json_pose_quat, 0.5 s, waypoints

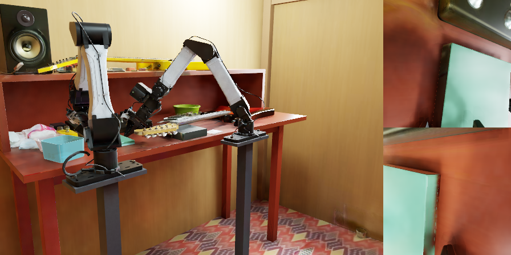R 374 17 13, 23 63 -74, 3 -77 -64, 0. L 371 154 26, 48 -47 -74, 8 -81 57, 41. Camera -748 692 312, 71 -67 -21, -68 -73 0
{"right": {"position": [0.374, 0.017, 0.013], "rotation": [0.341, -0.933, 0.026, -0.115], "gripper": 0.000}, "left": {"position": [0.371, 0.154, 0.026], "rotation": [0.283, 0.925, 0.112, 0.228], "gripper": 0.041}}

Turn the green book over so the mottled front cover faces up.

{"right": {"position": [0.365, 0.021, 0.007], "rotation": [0.355, -0.929, 0.029, -0.097]}, "left": {"position": [0.367, 0.146, 0.019], "rotation": [0.290, 0.921, 0.099, 0.240]}}
